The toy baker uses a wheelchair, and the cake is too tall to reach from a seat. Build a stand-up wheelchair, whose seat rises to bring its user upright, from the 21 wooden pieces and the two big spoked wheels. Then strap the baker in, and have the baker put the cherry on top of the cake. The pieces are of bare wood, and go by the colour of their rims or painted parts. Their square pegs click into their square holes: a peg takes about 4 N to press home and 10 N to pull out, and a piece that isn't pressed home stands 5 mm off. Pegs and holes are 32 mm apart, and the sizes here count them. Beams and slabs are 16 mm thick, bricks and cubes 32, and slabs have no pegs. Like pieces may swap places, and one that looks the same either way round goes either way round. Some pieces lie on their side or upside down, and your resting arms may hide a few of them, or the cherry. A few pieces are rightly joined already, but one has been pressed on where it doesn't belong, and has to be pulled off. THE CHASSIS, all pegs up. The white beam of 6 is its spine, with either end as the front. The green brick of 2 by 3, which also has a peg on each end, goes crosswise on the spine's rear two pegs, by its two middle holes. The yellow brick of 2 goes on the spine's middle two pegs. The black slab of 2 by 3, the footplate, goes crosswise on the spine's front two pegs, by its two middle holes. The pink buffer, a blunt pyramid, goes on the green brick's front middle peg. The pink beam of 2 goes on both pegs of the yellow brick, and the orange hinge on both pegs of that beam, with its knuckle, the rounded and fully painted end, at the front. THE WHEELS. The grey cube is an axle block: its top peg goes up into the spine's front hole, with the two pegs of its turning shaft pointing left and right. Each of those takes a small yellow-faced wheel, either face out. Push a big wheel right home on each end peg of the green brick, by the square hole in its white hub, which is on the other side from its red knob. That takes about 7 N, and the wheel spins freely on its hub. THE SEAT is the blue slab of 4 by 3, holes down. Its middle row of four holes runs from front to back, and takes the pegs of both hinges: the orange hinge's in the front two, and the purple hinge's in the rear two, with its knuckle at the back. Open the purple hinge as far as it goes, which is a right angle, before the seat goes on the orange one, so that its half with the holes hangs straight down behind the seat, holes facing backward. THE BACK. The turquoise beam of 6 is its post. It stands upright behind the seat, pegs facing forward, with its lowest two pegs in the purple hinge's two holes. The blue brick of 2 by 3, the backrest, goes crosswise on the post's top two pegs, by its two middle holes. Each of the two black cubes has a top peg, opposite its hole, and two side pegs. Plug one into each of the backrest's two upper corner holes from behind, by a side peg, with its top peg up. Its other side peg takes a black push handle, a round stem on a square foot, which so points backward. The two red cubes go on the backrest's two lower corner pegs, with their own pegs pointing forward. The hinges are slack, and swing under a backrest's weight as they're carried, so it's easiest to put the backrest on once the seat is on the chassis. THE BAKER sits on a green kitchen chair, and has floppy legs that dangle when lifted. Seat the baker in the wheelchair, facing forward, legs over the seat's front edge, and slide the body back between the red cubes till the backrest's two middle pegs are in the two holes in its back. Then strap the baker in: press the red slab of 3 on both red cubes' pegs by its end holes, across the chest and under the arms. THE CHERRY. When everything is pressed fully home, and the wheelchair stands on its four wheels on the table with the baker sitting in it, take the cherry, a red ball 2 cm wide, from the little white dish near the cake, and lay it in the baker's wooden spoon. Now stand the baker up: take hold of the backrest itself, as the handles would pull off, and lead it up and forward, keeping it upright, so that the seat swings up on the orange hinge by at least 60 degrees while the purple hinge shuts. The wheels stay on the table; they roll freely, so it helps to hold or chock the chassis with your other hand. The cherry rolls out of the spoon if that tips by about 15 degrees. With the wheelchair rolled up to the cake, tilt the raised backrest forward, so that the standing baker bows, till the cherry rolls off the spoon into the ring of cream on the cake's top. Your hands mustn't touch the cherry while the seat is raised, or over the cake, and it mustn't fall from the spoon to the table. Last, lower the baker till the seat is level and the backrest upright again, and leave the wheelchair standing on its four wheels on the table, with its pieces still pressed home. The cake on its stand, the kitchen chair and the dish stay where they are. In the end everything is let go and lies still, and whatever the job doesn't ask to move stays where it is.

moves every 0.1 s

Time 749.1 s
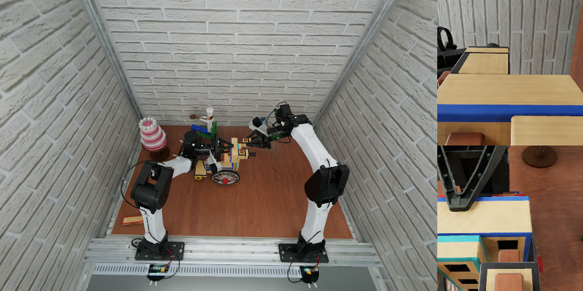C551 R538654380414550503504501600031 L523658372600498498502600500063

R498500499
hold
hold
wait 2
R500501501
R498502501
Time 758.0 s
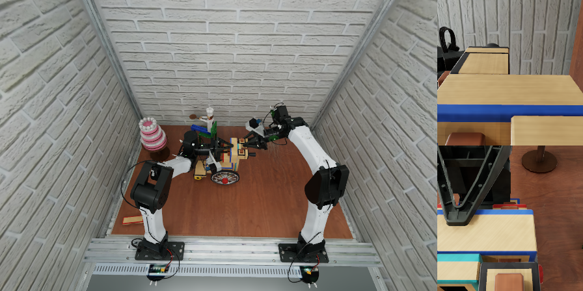C551 R534654380413549503503500600031 L523659372600499498501600500063

R491495498500498500490 L504500496
R489494496500497501490 L506500494501502500490
R486493495501496502490 L508500491501504500490
R484491493502496503490 L510500489501505500490
R486491493502496503490 L510500490501504500490
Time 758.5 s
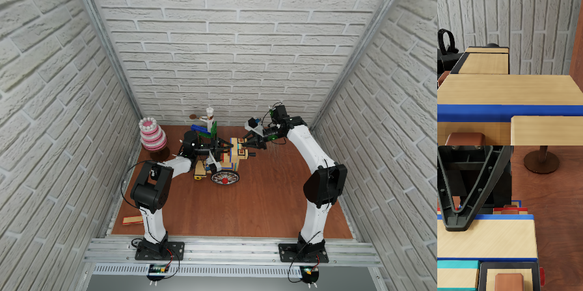C551 R533654380413549502503500600031 L523659372600499498501600500063

R484491491501495504490 L512500488501505500490
R481490490501494504490 L513500486501506500490
R480489489502494505490 L514500485501506500490
R478488488502493506490 L516500484501507500490
R475487486502492507490 L518500482501508500490
R475487486502492507490 L518500482501508500490
R475487486502492507490 L517500482501508500490
R475487487502492507490 L517500482501508500490
R475487486502492507490 L517500482501508500490
R475487486502492507490 L517500482501508500490
R475487487502492507490 L517500482501508500490
R475487486502492507490 L517500482501508500490
R476487486502492507490 L517500482501508500490
R476487487502492507490 L517500482501508500490
R476487487502492507490 L517500482501508500490
R475487486502492507490 L517500482501508500490
R475487486502492507490 L517500482501508500490
R476487487502492507490 L517500482501508500490
R472484484502491508490 L519501480500509501490
R469482482503489509490 L521502477500510501490
R469482482503492509490 L521502477500510501490
R470481481503494509490 L521502478500510501490
R469480481503492508490 L521501477500510500490
R468479483503489505490 L521501478500510500490
R468479485503487506490 L521501478499509500490
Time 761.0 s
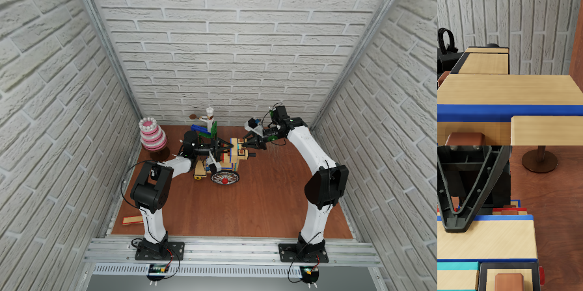C551 R533654380413550503504501600031 L523659372600499498501600500063

R469480485503484507490 L521501478500509501490
R470482484504485511490 L521501477500510501490
R472483482504486514490 L521501476500511501490
R472483479503490515490 L521501475500511500490
R472483478503493515490 L521501475500511500490
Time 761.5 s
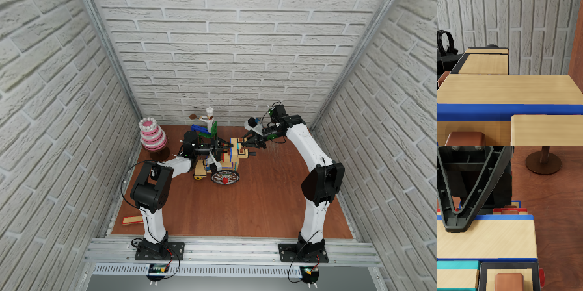C551 R533655381412548501501500600031 L523659373600499499501600500063

R471482478503495511490 L521501475500511500490
R470480480502495507490 L521501477500510500490
R470481484502491506490 L521501479500509500490
R470481485503488506490 L521501480500508500490
R470481485503488507490 L521501480499508500490
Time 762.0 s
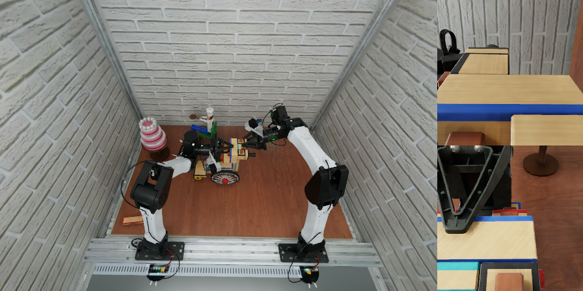C551 R533654380412548503503500600031 L523659372600499497501600500063

R470482484503489507490 L521501479500509501490
R470482483503489508490 L521501478500509501490
R470482483503489508490 L521501478500509501490
R470481483503489508490 L521501478500509500490
R470481482503490508490 L521501478500510500490
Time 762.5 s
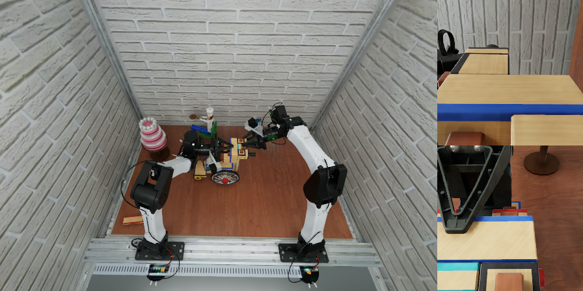C551 R533654380413548502503501600031 L523659372600499498501600500063

R470481482503490508490 L521501478500510500490
R470482482503490508490 L521501478500510500490
R477485486502492506490 L516500483500507500490
R483488489502494504490 L512500488500505500490
R489491492501497502490 L508500492500503500490
R494494495501499500490 L505499496500502500490
R497495497501500499490 L503499498501501500490
R500497498500501498490 L501499500501500500490
R500497498 L501499500501500500516
R499497498 L502499499501500500516
R499496499 L502499499501500500514
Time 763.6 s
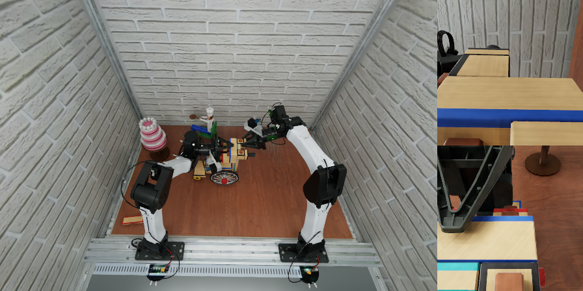C551 R532654380412548501502500600031 L523659372600499498501600500077

R502496500
R503497501
R503497501
R504497501 L487499500
R503497501 L475500501
R503497501 L461498501
R503497501 L451496499
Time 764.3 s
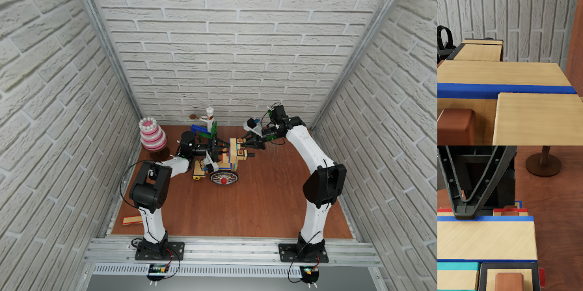C551 R532654380412548501501500600031 L517660373600499499501600499078

R503497501 L450491496
R504497501 L454483494498500499500
R503497501 L457479494493497499500
R503497501 L470482497487493498500
R503497501 L482486499484489497500
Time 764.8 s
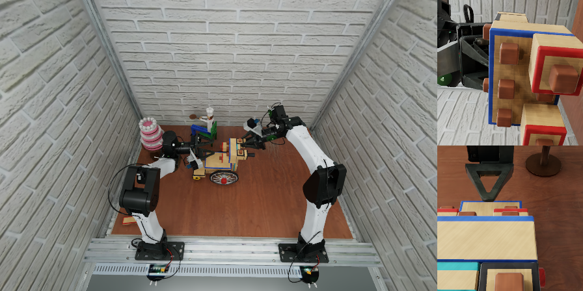C551 R532654380412548501501500600031 L501655374600498506503600493078

R503497501 L490492502481487495500
R503497501 L492495507479484494500
R503497501 L491494510478483492500
R503497500 L490492511479482491500
R502497500 L489491511480481490500
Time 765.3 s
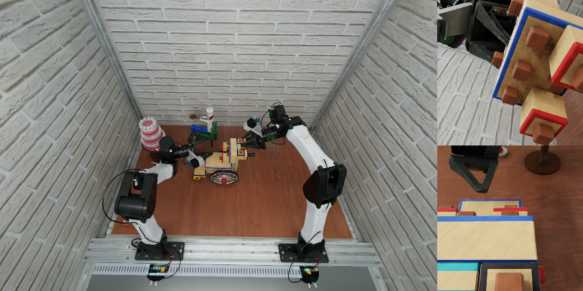C551 R532654380413549502502500600031 L499655376597495524512594469078

R502497500 L488491512480481490500
R502497500 L488490515481481489500
R502497500 L489489519481481489500
R502497500 L490491521481481489500
R502497500 L489492522480480489500
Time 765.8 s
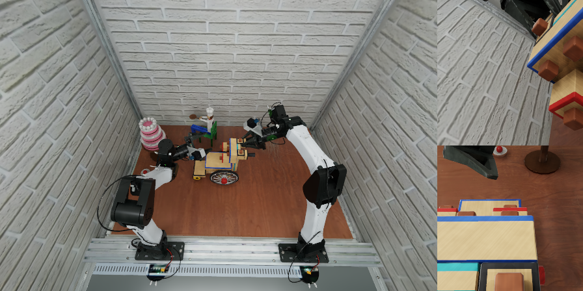C551 R532654380413550502502500600031 L496651381589492545531583454078

R502497500 L487494522480480488500
R502497500 L485495521480479488500
R502497500 L483497521480479488500
R502497500 L482498519480479488500
R501497500 L483499517481479487500
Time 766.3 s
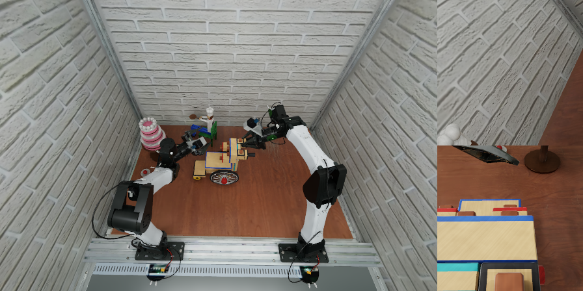C551 R532654380413550502502500600031 L492649389575494566553566447078

R501497500 L485500516481480486500
R501497500 L488501513481480486500
R501497500 L489502512481481485500
R501498500 L489501510482480485500
R501498500 L488500509483480484500
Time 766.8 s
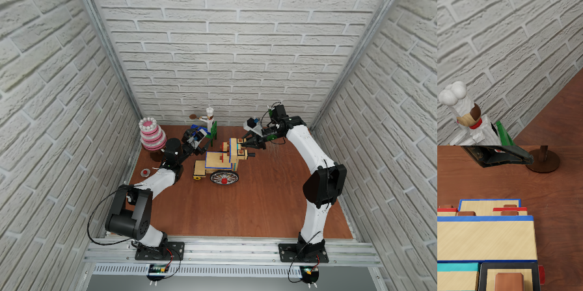C551 R532654380413550502503500600031 L491651393558501581573544447078

R501498500 L487498508484480484500
R501498500 L486496507485480484500
R501498500 L486493508485480484495
R501498500 L488490509486480484495
R501498500 L488488508487480484500
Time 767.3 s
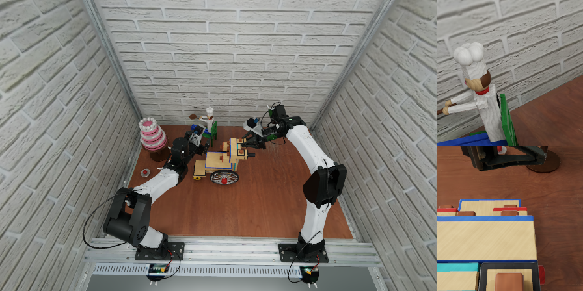C551 R532654380413550502503500600031 L489653395540512591589519458074

R501498500 L488489506487480484500
R501498500 L487490503488482486500
R501498500 L487490502490484488500
R501498500 L489490501494488492500
R500498500 L491490500498492495500
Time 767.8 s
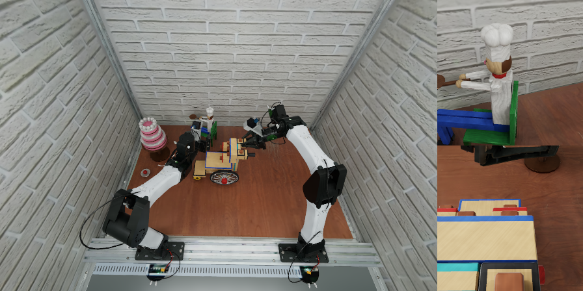C551 R532654380413550502503500600031 L487654396526522594596502473074

R500498500 L493489500500495497500
R500498500 L495487500502497498500
R500498500 L496485500503498498500
R500498500 L497483500504499498500
L498483500504499498500
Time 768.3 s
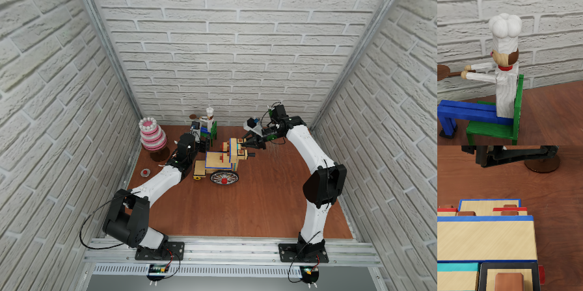C551 R532654380413550502503500600031 L486655396523524594597500476074

R500498500 L498483500504499499500
R500498500 L498483500504500499500
R500498500 L498483500504500499500
L498482500505500499500
R500498500 L498482500505500499500
L498482500505499499500
L498482500505499499500
L498482500505500499500
L498482500505500499500
L498482500505500499500
L498482500505500499500
L498482500505500499500
L498482500505500499500
L498484501504499499500
L498487501503499499500
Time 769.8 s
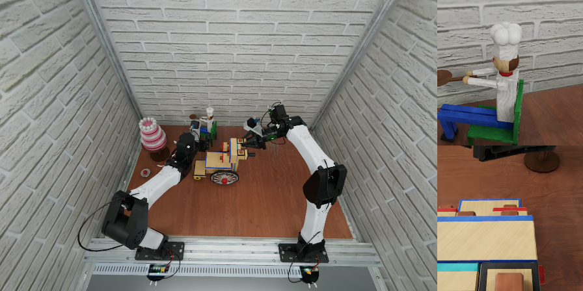C551 R532654380414550502503500600031 L486652396523522595597500476073

L499491502
L499496501
L499497501
L499497501
L499498501
R500499499 L502497516504500499500
R500500499 L505497530507499499500
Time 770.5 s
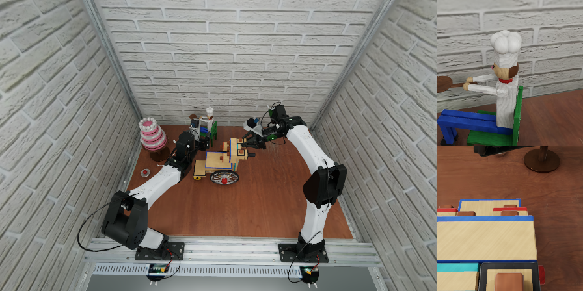C551 R532654380414550502503500600031 L486650397523519595597499476073

L508498541509499498500
R500502499 L510503546509499499500
R499503499 L508503547509499499500
R499503499 L506498545510498499500
R499503500 L506496545511499498500
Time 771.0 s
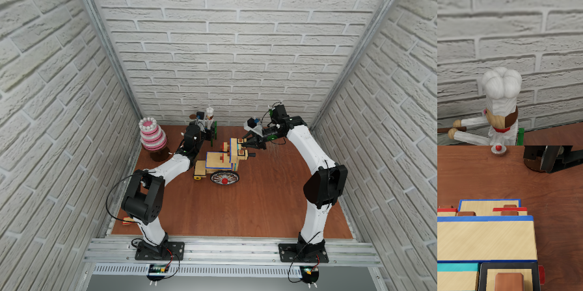C551 R533654380414550503503500600031 L491651412523511597597500477073

R500503500 L506498543510499499500
R500503500 L504501540509499499500
R499503500 L503504531507499500500
R499503500 L502506525504500500500
R499503500 L501506522
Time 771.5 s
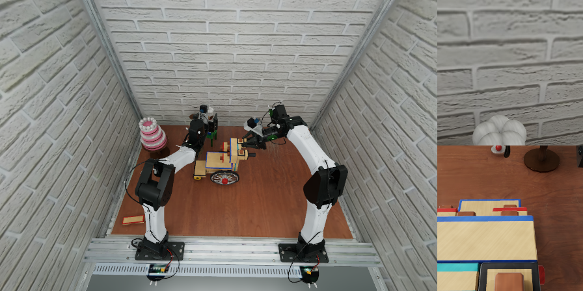C551 R533654380414550503503500600031 L494648426522499598598499478073

R499503500 L501507521
R499503500 L500511516
R499503500 L500516515
R500503500 L501519515497500502500
R500503500 L501519516497500502500
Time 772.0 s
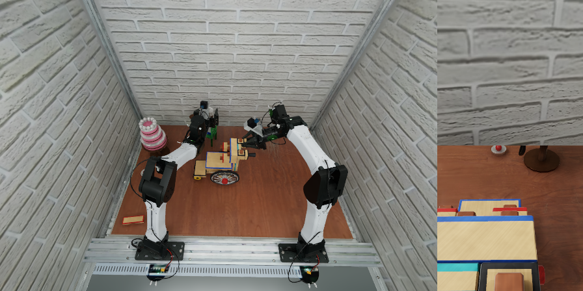C551 R533654380414550503503500600031 L495644430521495598598499479073

R499503500 L500521516496500502500
R499503500 L500523515496500503500
R499503500 L500524515495500503500
R499503500 L499524513495500503500
R499503500 L498524510495500503500
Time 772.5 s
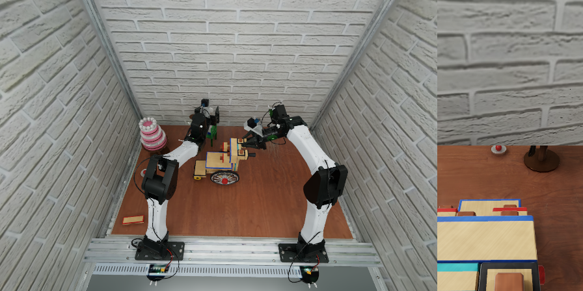C551 R533654380414550503503500600031 L496644433521494598598499479073

R499503500 L498524508495500503500
R500503501 L498524508495501503500
R500503501 L498524508495501503500
R499503500 L498524508496501503500
R499503500 L498523508496500503500
R499503500 L499523507496500502500
R499503500 L499523507496500502500
R499503500 L499523507496500502500
R499503500 L499523507496500502500
R500503500 L499523507496500502500
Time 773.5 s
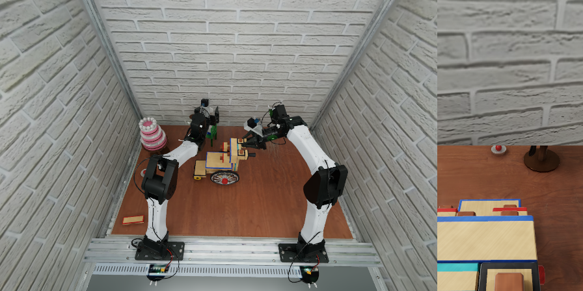C551 R533654380414550503503500600031 L496645433521495598598499479073

R499503500 L499523507496500502500
R499503501 L499520506496500502500
R499503501 L498512504
R499503501 L499503501
R499503501
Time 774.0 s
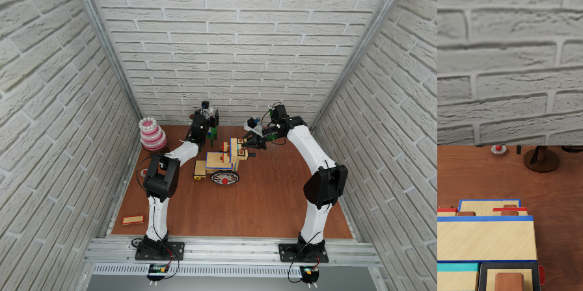C551 R533654379414550503503500600031 L495650435521499598598500479073

R499503501
R499503501
R499503501
R499503501
R499503501
R499503501
R499503501 L499498500
R500503501 L499497500
